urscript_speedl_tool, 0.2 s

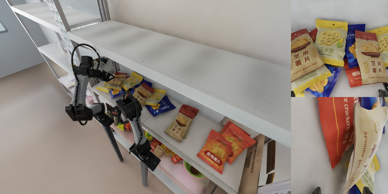R -106 815 662, 36 38 85, 32 -91 27, 46. L -275 539 753, 53 55 64, 77 -1 -63, 93. Camera 846, 0 72 69, 100 0 0

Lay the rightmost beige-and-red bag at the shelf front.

speedl(in_tool([0.011, 0.019, 0.055, -0.05, 0.03, 0.00]), a=5) # right
rq_move(130) # right
speedl(in_tool([0.000, 0.000, 0.000, 0.00, 0.00, 0.00]), a=5) # left
rq_move(0) # left
